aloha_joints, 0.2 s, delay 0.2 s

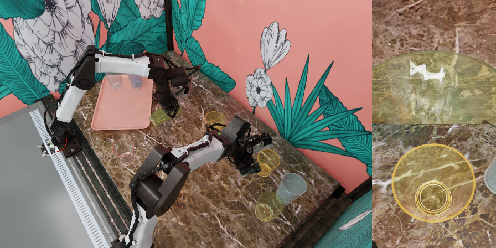R joints 9 111 81 -21 25 27, 505 -298 111, 62 -32 -71, -46 -89 1, 91. L joints -25 127 110 -67 0 -22, 414 109 71, 9 -5 -99, -5 -100 4, 75. Camera 39 -508 873, 38 50 -78, 79 -61 0
[-0.441, 2.211, 1.924, -1.170, -0.006, -0.391, 0.81, 0.161, 1.937, 1.407, -0.359, 0.435, 0.467, 0.98]

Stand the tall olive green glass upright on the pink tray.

[-0.525, 1.731, 1.327, -0.606, -0.490, -0.549, 0.62, 0.161, 1.937, 1.406, -0.359, 0.435, 0.467, 1.00]
